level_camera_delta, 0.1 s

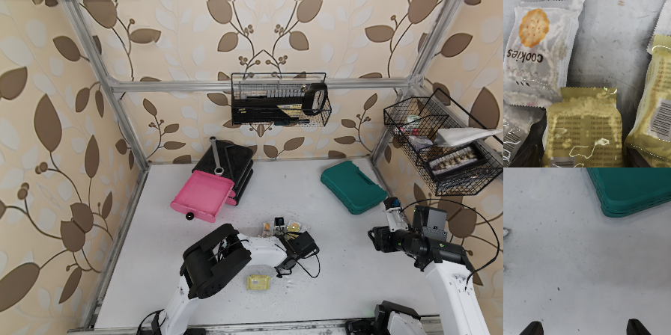R 401 689 378, -8 76 64, 99 0 12, 55. L 95 855 408, -4 82 57, 100 0 6, 56. Camera 870, 0 72 69, 100 0 0

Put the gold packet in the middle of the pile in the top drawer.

R500500500500500500501 L500501499500501500495
